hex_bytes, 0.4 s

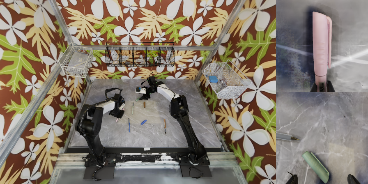R 27 832 624, -67 74 9, -7 -18 98, 59. L -154 868 439, 7 99 13, 92 -1 -39, 10. Camera 884, 0 78 63, 100 0 0

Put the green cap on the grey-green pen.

8088038018008008005DE7FD7F77FC800800800FFF
